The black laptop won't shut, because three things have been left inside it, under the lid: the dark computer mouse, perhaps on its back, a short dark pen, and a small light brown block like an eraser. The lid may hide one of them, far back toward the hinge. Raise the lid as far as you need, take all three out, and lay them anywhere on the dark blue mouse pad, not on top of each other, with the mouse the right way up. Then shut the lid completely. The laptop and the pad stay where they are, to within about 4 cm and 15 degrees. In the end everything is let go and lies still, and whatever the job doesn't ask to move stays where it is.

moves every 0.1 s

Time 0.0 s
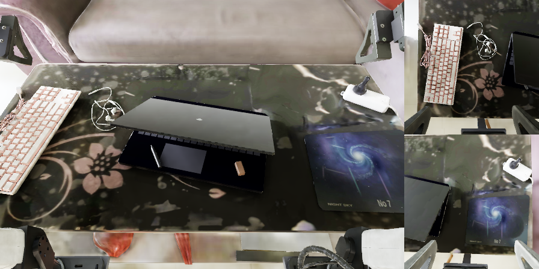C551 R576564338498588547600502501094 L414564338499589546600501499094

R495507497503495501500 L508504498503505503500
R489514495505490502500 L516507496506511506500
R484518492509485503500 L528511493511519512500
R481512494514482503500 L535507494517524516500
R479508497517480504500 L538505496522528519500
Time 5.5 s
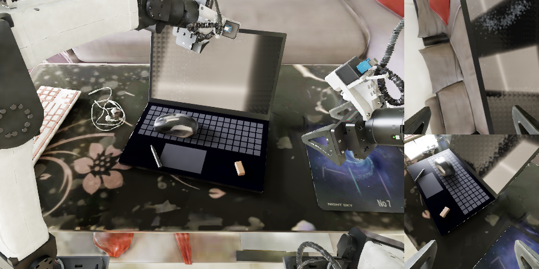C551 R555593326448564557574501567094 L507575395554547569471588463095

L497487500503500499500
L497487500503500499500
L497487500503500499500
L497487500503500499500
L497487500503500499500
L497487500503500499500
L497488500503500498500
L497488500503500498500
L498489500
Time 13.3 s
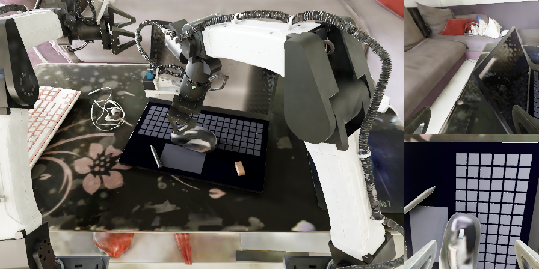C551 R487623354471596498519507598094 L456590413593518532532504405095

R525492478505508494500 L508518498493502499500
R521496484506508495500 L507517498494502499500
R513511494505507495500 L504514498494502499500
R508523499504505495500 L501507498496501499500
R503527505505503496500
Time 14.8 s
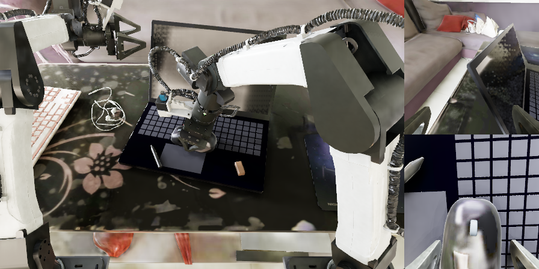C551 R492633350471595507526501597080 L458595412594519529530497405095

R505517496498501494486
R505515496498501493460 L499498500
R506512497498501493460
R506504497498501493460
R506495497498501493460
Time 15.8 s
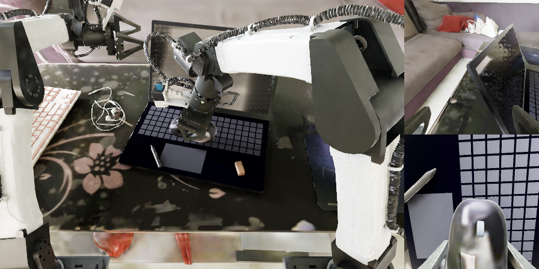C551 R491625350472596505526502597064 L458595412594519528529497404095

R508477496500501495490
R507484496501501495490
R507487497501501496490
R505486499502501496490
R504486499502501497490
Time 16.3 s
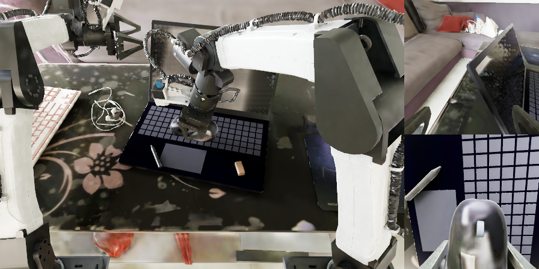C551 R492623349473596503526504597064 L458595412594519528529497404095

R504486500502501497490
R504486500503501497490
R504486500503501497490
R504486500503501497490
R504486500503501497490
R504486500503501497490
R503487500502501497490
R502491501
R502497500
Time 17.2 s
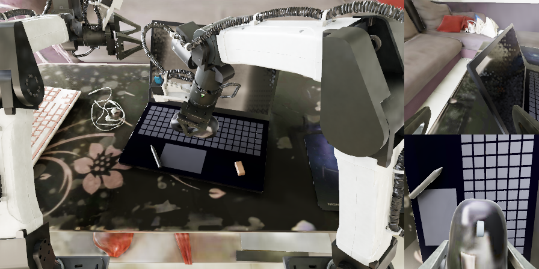C551 R493620349475597506526501596064 L458595412594519528529497404095

R503501499
R502501499
hold
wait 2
R516500498500505499490
R531498496500509499490
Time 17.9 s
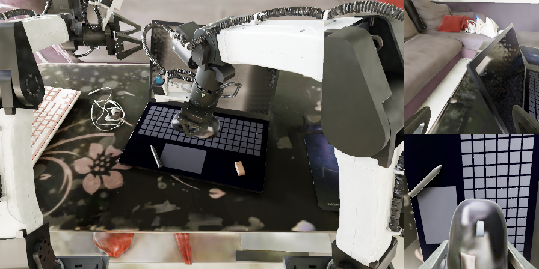C551 R494619348476597506528501596064 L458595412594519528529497404095

R555498493500515500490
R571499494500520500490
R580500497501523500490
R579500499502524500490
R577501498502523500490
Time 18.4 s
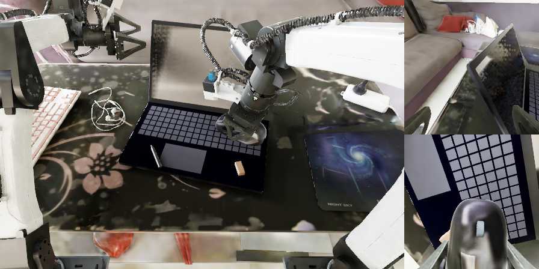C551 R523615342479597510552502586064 L458595412594519528529497404095

R577503497502523500490
R578506496502523500490
R579508493501522500490
R579511492500521500490
R578512491500519500490
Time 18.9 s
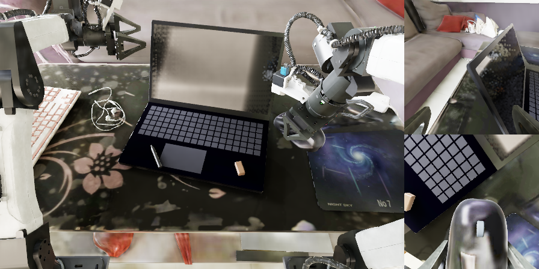C551 R557614340485597520579500561064 L458595412594519528529497404095

R576516489499518500490
R574518487499517501490
R573520487499516502490
R572521488500516502490
R570523491501515503490
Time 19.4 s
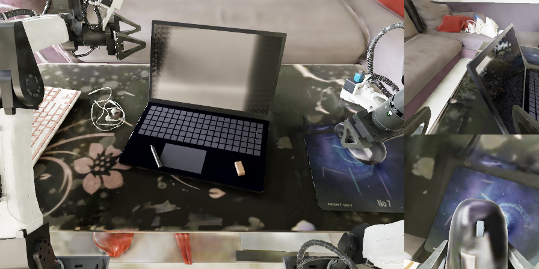C551 R590616334494597523595498531064 L458595412594519528529497404095

R570526493500514503490
R562528497501513503490
R555525502503511502490
R540527508505505501490
R530532509504500501490
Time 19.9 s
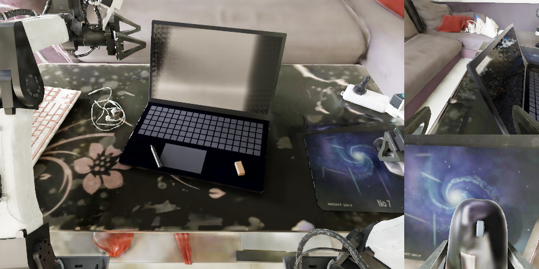C551 R612624329498598521599500510064 L458595412594519528529497404095

R520537509504497502490
R515540508504497502490
R509538506504497502490
R503536503503497503490
R500533502502497504490
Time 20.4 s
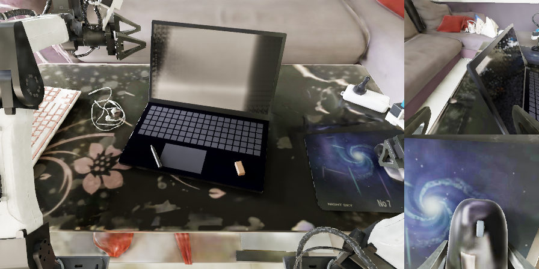C551 R617633330499597523599498511064 L458595412594519528529497404095

R499532502502498504490
R498528501502498504490
R497524499501498504490
R497519499501498504531
R496517499501498504531
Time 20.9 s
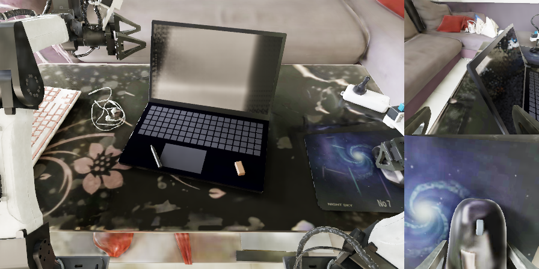C551 R617635331500597524599497512080 L458595412594519528529497404095

R496516498501498505526
R495515498500498505500
R495501497500498505500
R495486497500498505500
R494468498500498504500
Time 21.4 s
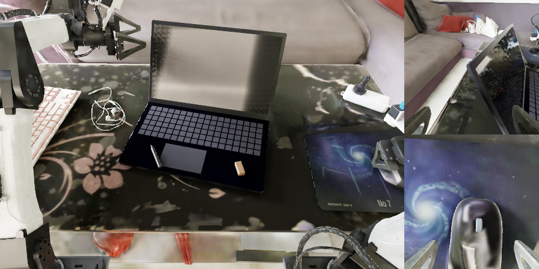C551 R617634331499597524599498512093 L458595412594519528529497404095

R491454498501498504500
R469461494501498505460
R446477489499497507460
R422496485498497509472
R412510483497498510492
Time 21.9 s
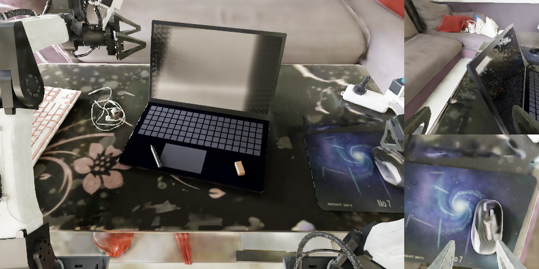C551 R604616332501595530598493517049 L458595412594519528529497404095

R412516482496500509500
R418515484497502507500
R423514486497504505500
R427514485497506504500
R430514486496507503500
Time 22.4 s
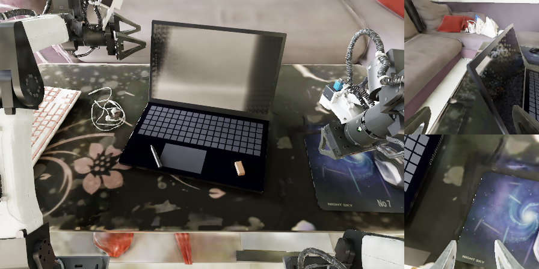C551 R567616329492594532596499527047 L458595412594519528529497404095

R432515487497508502500
R434514489497509501500
R436514491499510500500
R443514496500512500500
R449515502501512499500
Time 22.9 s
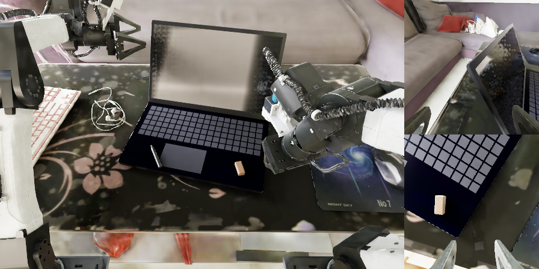C551 R538619321490595528595501531047 L458595412594519528529497404095

R457517509503512499500
R460518513504511500500
R469519514504509500500
R474518513504508500500
R484512514505506501500
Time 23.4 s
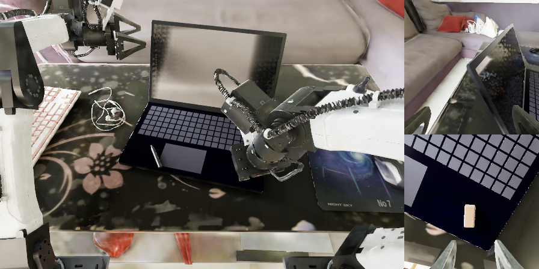C551 R524624321492596528597500525047 L458595412594519528529497404095

R490508513504505501500
R495507513504504500500
R497507511503503499500
R498508510502502498500
R498508509502501498500
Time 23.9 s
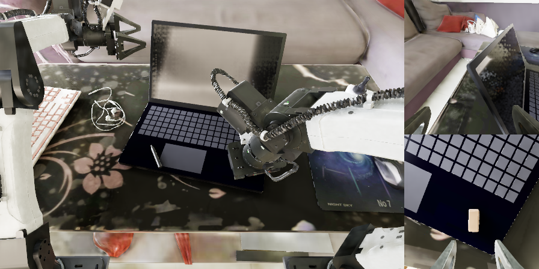C551 R523624322491595530598502522047 L458595412594519528529497404095

R498508509
R498508509
R498508509
R498508509
R498506507
R499503505
R499501503
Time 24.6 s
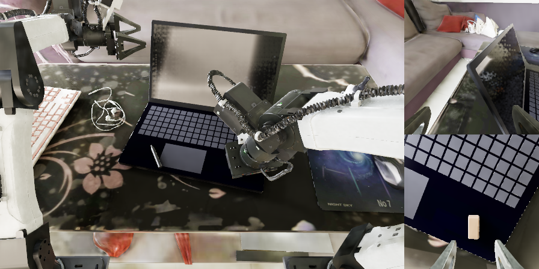C551 R522625324493595532598500522047 L458595412594519528529497404095

R500501502
hold
hold
hold
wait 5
R501510500500502500500
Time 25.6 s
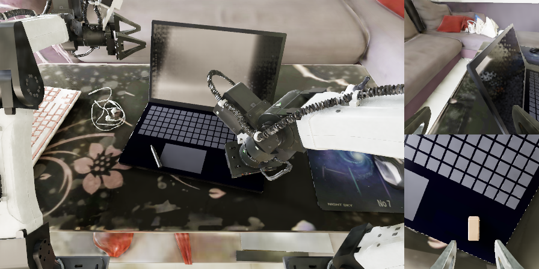C551 R522626324493594532598500521047 L458595412594519528529497404095

R501519500
R502524499
R505527495
R505524495
R504522496
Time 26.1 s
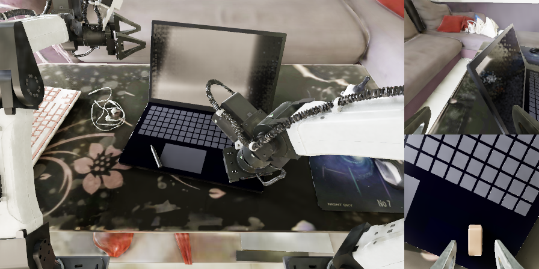C551 R522631325493594533598500521047 L458595412594519528529497404095

R503516496499502500487
R504512496499502500487
R506510495499502499493
R507510493498502498500
R507510493498502498500
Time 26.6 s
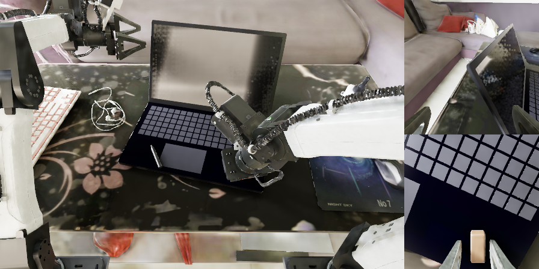C551 R521633326492594534598501520034 L458595412594519528529497404095

R507510493498501498500
R507510493498501498487
R507509493498501498487
R507508492498501498472
R507507491497501498478
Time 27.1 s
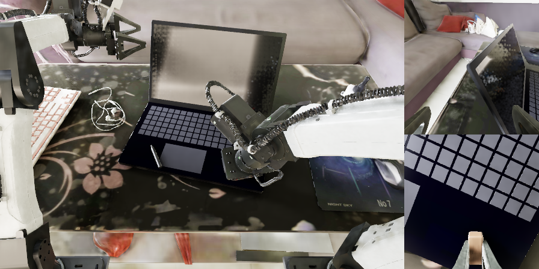C551 R521633326492593535598501520015 L458595412594519528529497404095

R507499491497501498486
R507491491497501498486
R507478491497501498486
R506465492
R506460492
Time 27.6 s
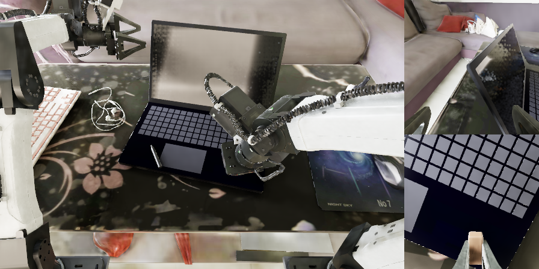C551 R520627327492593535598501519015 L458595412594519528529497404095

R508464490
R512480487496500497490
R513492486495500496490
R512498486496500496490
R510497489497500497490
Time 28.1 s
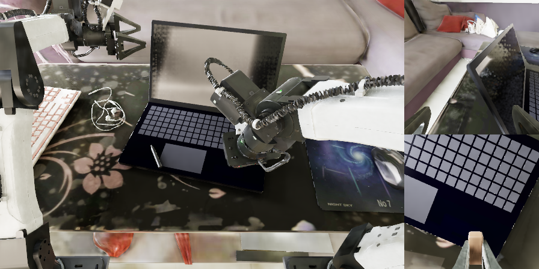C551 R521621326493594534598501519015 L458595412594519528529497404094

R508496491
R507496492
R506496492
R506495492
R506495492
R506496492
R506495493
R506495493
R506495493
R506495493
R506495492
R505496494
R503497495
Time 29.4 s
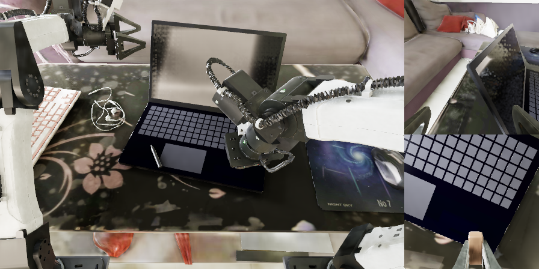C551 R522620325494594533598500519015 L458595412594519528529497404094

R502499496
R502499497
R501499497
R501499497
R501499497
R501499497
R501499497
R501498498
R501499498
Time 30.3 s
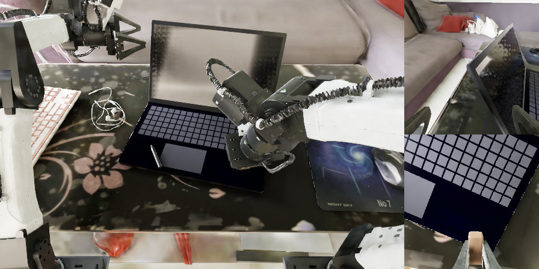C551 R522620324494594533598499520015 L458595412594519528529497404094

hold
hold
hold
R516498502
R531496505500501501490
R554495508499501500490
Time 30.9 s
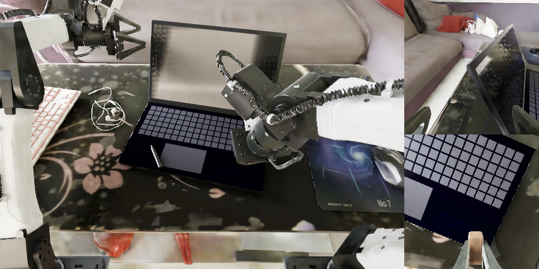C551 R527616327493593537599501516015 L458595412594519528529497404094

R570499507497500499490
R576505503494497498490
R575508501494493499490
R571513501494490500490
R568517502494489501490
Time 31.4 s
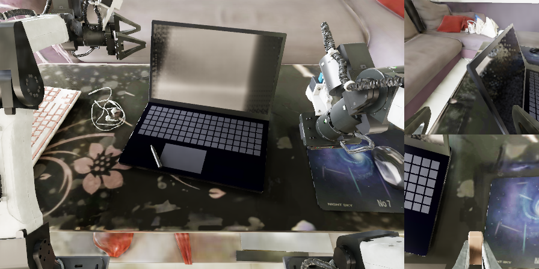C551 R559614332501593537600497503015 L458595412594519528529497404094

R564521504495487502490
R562526508496487503490
R553527513498486504490
R546523520503487504490
R532521524507487504490
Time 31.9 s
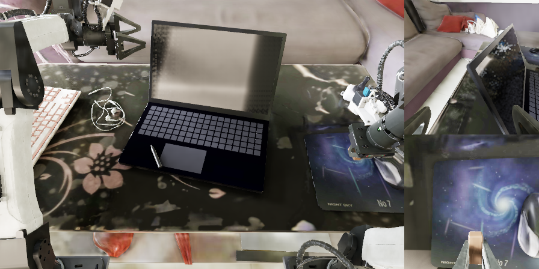C551 R589623330500597525600499504015 L458595412594519528529497404094

R522523524509489503490
R513528521508490503490
R509533517507492503490
R503533511506494503490
R499531507505495504490
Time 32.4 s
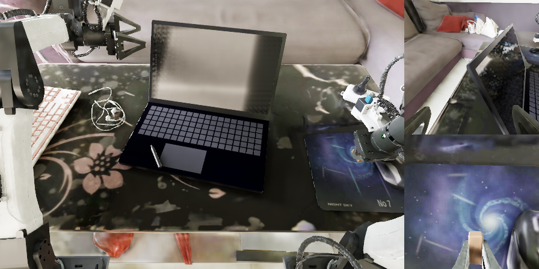C551 R595632334499596528599498510015 L458595412594519528529497404094

R498525508505496504490
R498524508505497504490
R497521506504497504490
R495517503504497505490
R496511503503497505522
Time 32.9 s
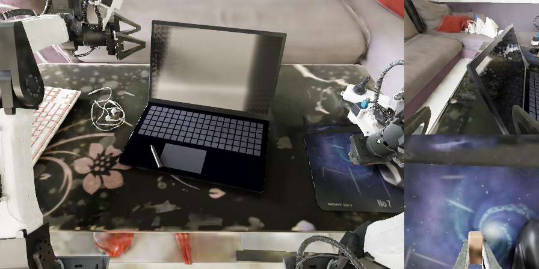C551 R596636336500595530599497511016 L458595412594519528529497404094

R495509502503497505522
R495509502502497505518
R494508502502497505500
R494493502502497505500
R494479502502497505500
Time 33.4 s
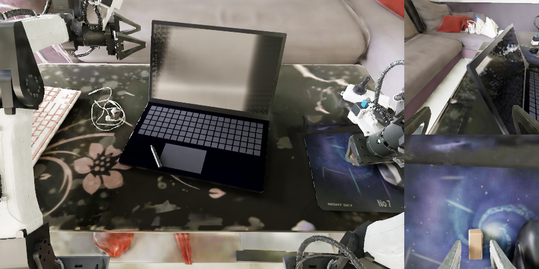C551 R596635336500595530599497511035 L458595412594519528529497404094

R484465502503497505500
R473456502503496505500
R449469497501495506500
R428486495498494507500
R419499491496495506500
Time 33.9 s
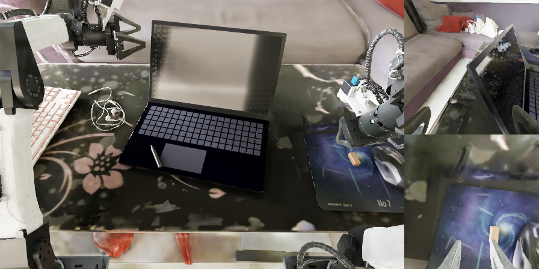C551 R581620339496593536598496520035 L458595412594519528529497404094

R421506487495498505500
R425508486495501504500
R429507488496503503500
R430507490496503503500
R432506492497504502500
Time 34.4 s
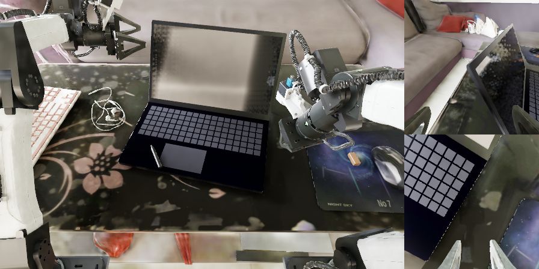C551 R547620336490594533595499532035 L458595412594519528529497404094

R433504497497504501500
R431502502498504501500
R431502503498504501500
R431503502498503500500
R431504502498502499500
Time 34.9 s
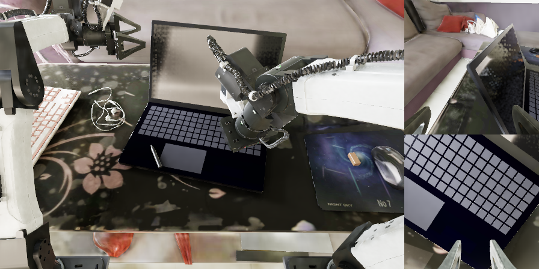C551 R516617335487594532593500537035 L458595412594519528529497404094

R430505501498501499500
R431506500498501499500
R432507499497500498500
R439511499497500497500
R446514499497500497500
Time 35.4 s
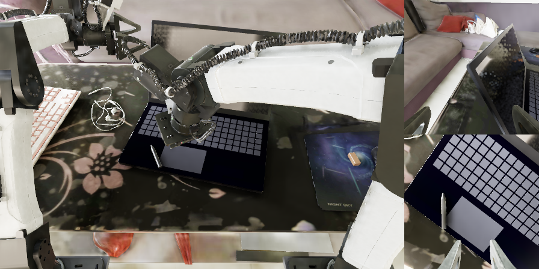C551 R484615336483593533591502542035 L458595412594519528529497404094

R458523498497501496500
R466529499497502495500
R475532499497503495500
R481531500497502496500
R490525500497502496500
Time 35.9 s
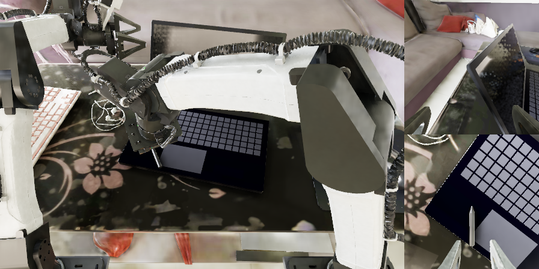C551 R470620335484593532591502542035 L458595412594519528529497404094

R496520501498502497500
R500517501498501497500
R501517500498501497500
R501517500498500496500
R502517500498500496500
R501517500498500496500
R501517500498500497500
R501517500498500497500
R501517500498500497500
R502517499498500496500
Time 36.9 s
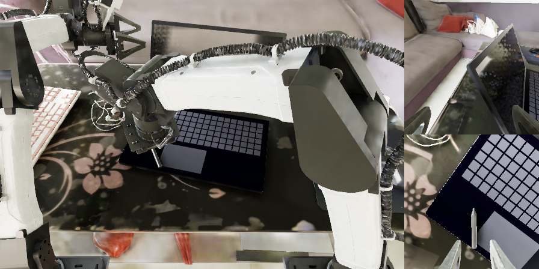C551 R470620336484593532591502541035 L458595412594519528529497404094

R502517499498500496500
R502516499498500496500
R501514499498500497500
R501513500498500497500
R500513500
R500513500
R500512500
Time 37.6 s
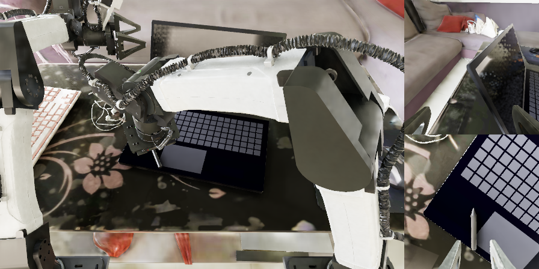C551 R470621336485594531591501541035 L458595412594519528529497404094

R501511500
R500511500
R501510500
R501508500
R500507500
R500507500
R500507500
R502515497
R504523494
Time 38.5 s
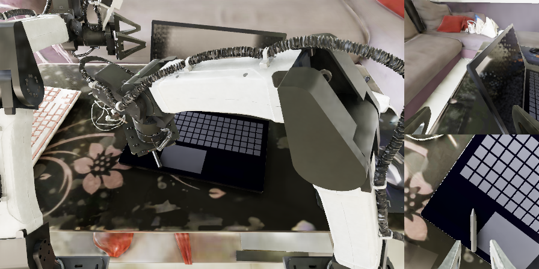C551 R470623335486594531591500541035 L458595412594519528529497404094

R505530493
R503534495
R498528500
R496525502
R496524502
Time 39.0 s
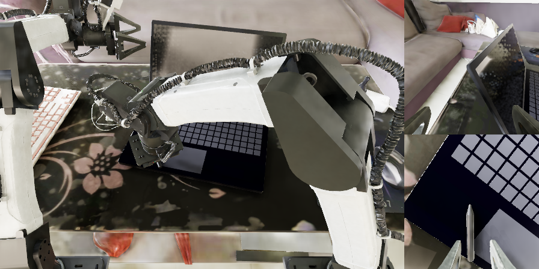C551 R472631334489595529591498541035 L458595412594519528529497404094

R497524501
R498525501
R498525501
R498524501501500502491
R499523501501500502491
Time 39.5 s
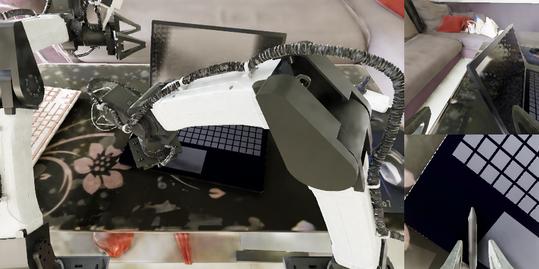C551 R471633333488595530591499541029 L458595412594519528529497404094

R500521501500501501482
R502519501500501500487
R503516502499501500479
R506513502499501499485
R507504502499501498493
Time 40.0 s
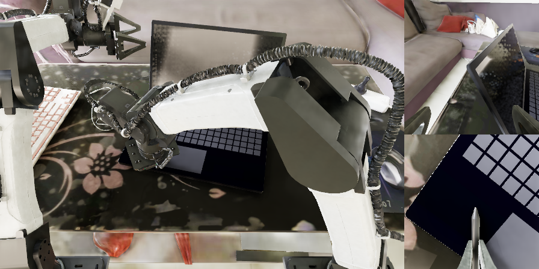C551 R469633333485594531591501542008 L458595412594519528529497404094

R507495502499501498493
R507481502499501498493
R506467503
R504460504
R506458503
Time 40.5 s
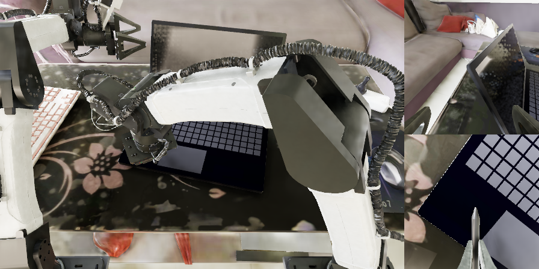C551 R468627333487594530591500542008 L458595412594519528529497404094

R508468501
R509477501
R509483501
R507484502
R505484503501501503493
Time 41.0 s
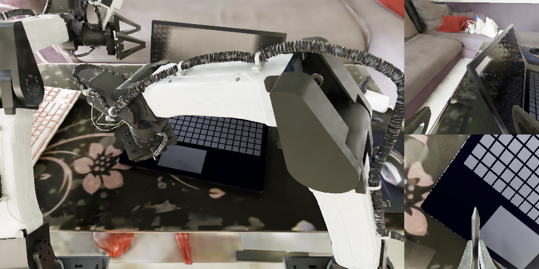C551 R469624332489595529591498542008 L458595412594519528529497404094

R504483504502501503493
R504483504502501503493
R504483504502501503493
R504483504502501503493
R504483504502501503493
R504483504502501503493
R503485504502501503493
R503492503
